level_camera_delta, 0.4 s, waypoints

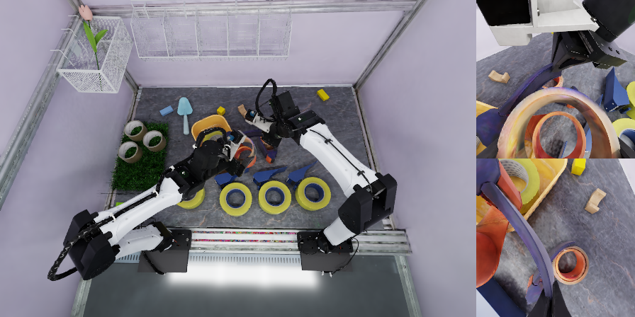R 81 680 378, -34 87 36, 45 -19 87, 3. L -4 654 295, 65 48 59, 69 -5 -72, 86. Camera 851, -3 93 38, 100 3 0

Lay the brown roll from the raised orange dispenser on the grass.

R501500499500500500497 L496487494499501501460
